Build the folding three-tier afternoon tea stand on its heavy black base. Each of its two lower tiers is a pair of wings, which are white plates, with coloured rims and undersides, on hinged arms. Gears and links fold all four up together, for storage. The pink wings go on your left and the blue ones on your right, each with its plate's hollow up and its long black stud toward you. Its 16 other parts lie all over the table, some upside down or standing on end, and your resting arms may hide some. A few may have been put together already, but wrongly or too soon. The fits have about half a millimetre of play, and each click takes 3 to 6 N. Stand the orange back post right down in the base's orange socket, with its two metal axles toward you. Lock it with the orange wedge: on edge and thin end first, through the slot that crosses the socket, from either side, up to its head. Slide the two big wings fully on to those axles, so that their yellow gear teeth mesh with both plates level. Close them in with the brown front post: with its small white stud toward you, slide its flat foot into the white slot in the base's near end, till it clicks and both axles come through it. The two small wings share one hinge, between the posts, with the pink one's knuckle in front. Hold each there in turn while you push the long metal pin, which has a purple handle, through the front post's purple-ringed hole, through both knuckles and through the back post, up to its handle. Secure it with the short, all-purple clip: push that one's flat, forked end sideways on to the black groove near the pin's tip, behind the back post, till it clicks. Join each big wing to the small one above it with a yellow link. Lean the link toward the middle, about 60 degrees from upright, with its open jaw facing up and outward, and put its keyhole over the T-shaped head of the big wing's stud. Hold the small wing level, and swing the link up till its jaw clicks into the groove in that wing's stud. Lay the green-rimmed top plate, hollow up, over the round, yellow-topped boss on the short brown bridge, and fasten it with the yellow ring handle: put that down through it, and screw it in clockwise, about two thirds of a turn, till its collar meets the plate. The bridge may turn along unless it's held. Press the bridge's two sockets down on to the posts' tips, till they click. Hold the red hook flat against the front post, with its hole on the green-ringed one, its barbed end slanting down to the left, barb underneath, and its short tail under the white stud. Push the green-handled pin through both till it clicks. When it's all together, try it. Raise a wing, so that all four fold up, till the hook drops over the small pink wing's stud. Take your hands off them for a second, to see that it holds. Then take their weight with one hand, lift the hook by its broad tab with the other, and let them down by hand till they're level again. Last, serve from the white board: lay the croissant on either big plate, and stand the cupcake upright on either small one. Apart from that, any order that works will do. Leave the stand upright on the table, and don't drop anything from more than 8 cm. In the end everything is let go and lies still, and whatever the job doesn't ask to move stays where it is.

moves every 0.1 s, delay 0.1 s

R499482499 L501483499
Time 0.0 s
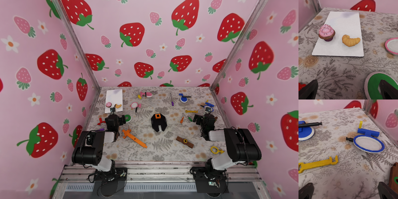C551 R607710374525549584596499472096 L437709373483548586598500519096

R497465498 L502466498
R494456492495496501500 L504458491495503500500
R491457487490493501500 L504459487490505499500
R485474476481490501500 L507476476480508499500
